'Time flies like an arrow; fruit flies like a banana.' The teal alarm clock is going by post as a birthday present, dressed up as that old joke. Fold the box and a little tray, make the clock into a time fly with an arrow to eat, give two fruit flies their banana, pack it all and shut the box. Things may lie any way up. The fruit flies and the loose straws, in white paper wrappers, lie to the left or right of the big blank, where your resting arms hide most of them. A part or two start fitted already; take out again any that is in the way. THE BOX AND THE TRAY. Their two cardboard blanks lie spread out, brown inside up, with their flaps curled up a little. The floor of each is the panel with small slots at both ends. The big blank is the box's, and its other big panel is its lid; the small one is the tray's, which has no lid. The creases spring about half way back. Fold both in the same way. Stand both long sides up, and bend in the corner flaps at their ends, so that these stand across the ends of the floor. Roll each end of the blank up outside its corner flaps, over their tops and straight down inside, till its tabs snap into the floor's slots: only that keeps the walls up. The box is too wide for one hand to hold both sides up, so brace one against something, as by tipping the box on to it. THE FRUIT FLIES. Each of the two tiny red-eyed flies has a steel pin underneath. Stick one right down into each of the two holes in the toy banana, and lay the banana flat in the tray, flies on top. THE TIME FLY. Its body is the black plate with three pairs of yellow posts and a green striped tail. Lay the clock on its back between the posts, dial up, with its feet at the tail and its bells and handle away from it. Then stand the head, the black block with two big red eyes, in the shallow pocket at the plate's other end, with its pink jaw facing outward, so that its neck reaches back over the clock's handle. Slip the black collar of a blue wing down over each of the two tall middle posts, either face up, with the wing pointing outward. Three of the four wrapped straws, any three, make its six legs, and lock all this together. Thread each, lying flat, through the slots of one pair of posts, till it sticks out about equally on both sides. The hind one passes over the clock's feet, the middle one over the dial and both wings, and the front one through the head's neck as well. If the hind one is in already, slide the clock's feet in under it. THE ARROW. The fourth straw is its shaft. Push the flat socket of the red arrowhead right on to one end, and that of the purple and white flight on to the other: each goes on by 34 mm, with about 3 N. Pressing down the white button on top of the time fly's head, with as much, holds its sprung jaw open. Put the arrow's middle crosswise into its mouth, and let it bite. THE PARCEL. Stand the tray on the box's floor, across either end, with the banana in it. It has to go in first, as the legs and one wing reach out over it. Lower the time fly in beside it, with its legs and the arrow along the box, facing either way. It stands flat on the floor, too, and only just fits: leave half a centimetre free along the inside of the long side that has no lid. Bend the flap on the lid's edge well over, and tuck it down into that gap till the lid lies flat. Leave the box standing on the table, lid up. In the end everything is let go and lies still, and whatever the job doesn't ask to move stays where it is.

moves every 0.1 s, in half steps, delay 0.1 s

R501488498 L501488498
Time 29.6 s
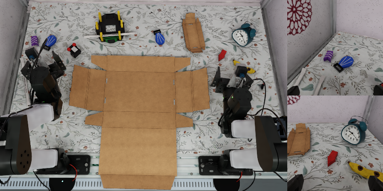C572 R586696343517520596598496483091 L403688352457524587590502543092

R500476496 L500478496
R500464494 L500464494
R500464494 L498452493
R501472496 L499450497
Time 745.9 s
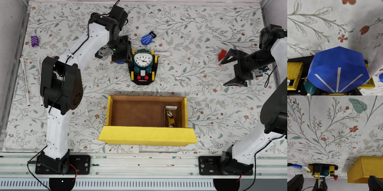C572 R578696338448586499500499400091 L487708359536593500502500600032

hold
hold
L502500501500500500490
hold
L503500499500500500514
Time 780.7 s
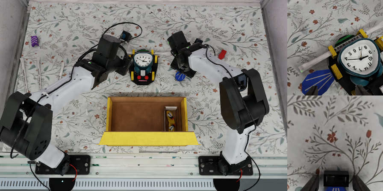C572 R546718354518594529586499448047 L484696355537573557585499448047

R499498502500500500490
R499498502500500500490
R497498501500500500490
R499498502500500500490
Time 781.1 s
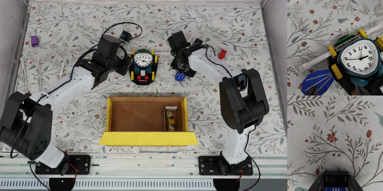C572 R546718354518594529586499448035 L484696355537573557585499448047

R497498501500500500490
R499498502500500500495
R499498502500500500495
R499498502500500500495
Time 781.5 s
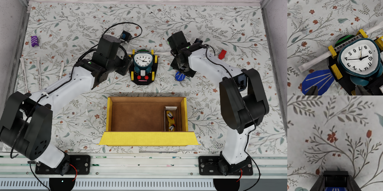C572 R546718354518594529586499448031 L484696355537573557585499448047

R497498501500500500505
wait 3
R497452501 L478476502
R497406501 L456452503
R492388503499490502500 L430460504499500502500
R490386498497480501500 L416480502
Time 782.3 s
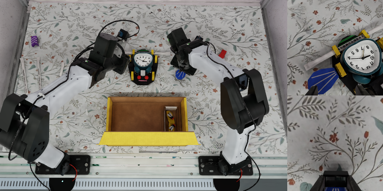C572 R545713355519594528586498449031 L480692356536573558586499449047

R492404488496476500500 L426510493495504502500
R489430485491470501500 L427538483492508505500
R482450485489464502500 L426550474490510505500
R481460488490464505500 L433544474492510503500
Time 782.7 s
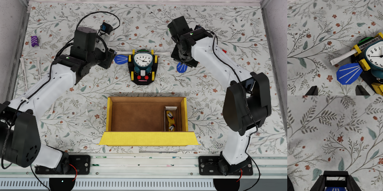C572 R544702357517594528591496458031 L467689359534572561587500451047

R475466493492462505500 L431536480496510500500
R472474496491458507500 L432532483498510499500
R474478496492462505500 L444528485498510499500
R471482498490458505500 L471520487500510500500
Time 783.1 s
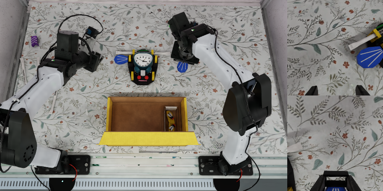C572 R542698356514595527596494472031 L455693357533574559588499452047

R469488497488454504500 L498512489501512498500
R465492497487448506500 L508512486501510498500
R464494495487444506500 L508512486499508497500
R462492494487442506500 L508512486499508497500
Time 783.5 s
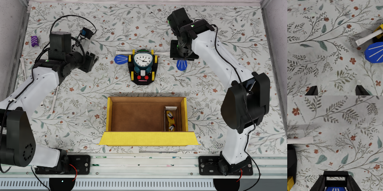C572 R539696357508597525600493495031 L450694357534574559587500451047

R461488496489440507500 L507512488499506497500
R461488496490440509500 L507512488499506497500
R460490493490440509500 L507512488
R460490491490440509500 L504512489
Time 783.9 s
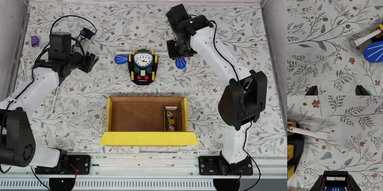C572 R535695358501598522598494521031 L451694357534573559587499450047

R460490493492440510500 L505512487
R460488491494440511500 L507512488
R460488491494440511500 L507512488
R459488491495440513500 L504512489
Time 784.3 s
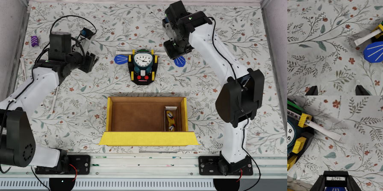C572 R532694359496598519590495543032 L451694357535573559587499450047

R459488491495440513500 L504514489
R460488487495440513500 L504512489
R460488487497440514500 L507512488
R458488486497438514500 L505514487
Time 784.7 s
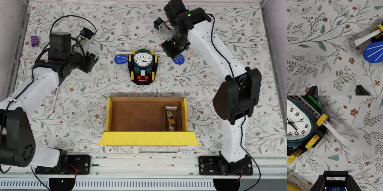C572 R528693359489598515573498568032 L451694357535573559586499450047

R459488484498438516500 L504512489
R459486484498438516500 L504514489
R460486481500440517500 L507512488
R460484481500440517500 L505512487
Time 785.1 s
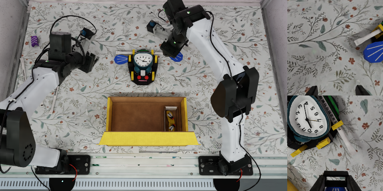C572 R524692359482598512552499585032 L451694357535573559586499450047

R461486479501440520500 L504512489
R458488480501440520500 L504512489
R459492478501440520500 L504512489
R461500485499450519500 L507512488
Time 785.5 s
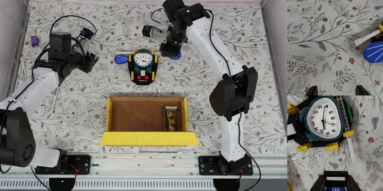C572 R521691359476597509528498596032 L451694357535573559586499450047

R464508487498462516500 L504512489
R468510488498472516500 L504512489
R470510489499478515500 L505508493
R469510491497480514500 L503508493
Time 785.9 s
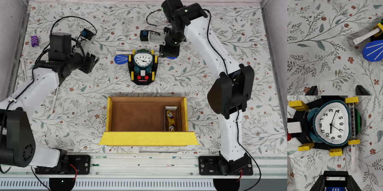C572 R519693359472596505511498599032 L451695357535573558586499449047

R472514489495482513500 L503508493
R472516489495484513500 L503508493
R472506489497486514500 L503508493
R474498490497490514500 L503508493
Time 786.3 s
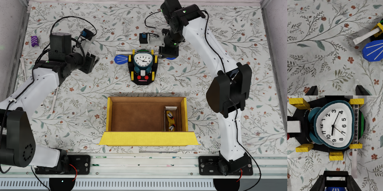C572 R518695359472596503506498600032 L451695357535573558586499449047

R475498486495492513500 L502506494
R478498485495494513500
R478498485493494512500
R478498485493494512500
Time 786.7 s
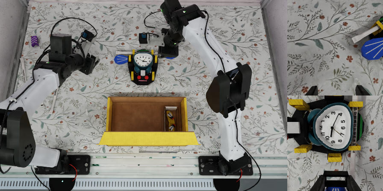C572 R518695359470595504504497600032 L451696356536574557586498448047

R478498485494496511500
R480496486494496511500
R480496486494496511500
R479496488494496511500
R479496488496496511500
R479496488496496511500
R479496488496496511500
R480496486494496511500
R479502488493496512500
R482508491495496513500
